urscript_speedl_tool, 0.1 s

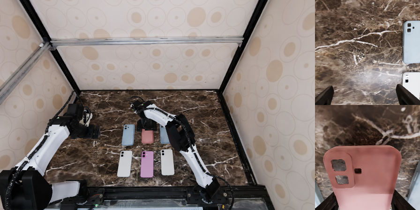R -67 852 491, -1 100 3, 100 0 2, 74. L -366 733 402, 2 95 32, 100 -2 0, 94. Camera 885, 0 77 64, 100 0 0

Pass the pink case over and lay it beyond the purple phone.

speedl(in_tool([0.002, -0.002, 0.022, 0.00, 0.00, 0.00]), a=5) # right
rq_move(86) # right
speedl(in_tool([0.007, 0.001, 0.002, 0.00, 0.00, 0.00]), a=5) # left
rq_move(0) # left
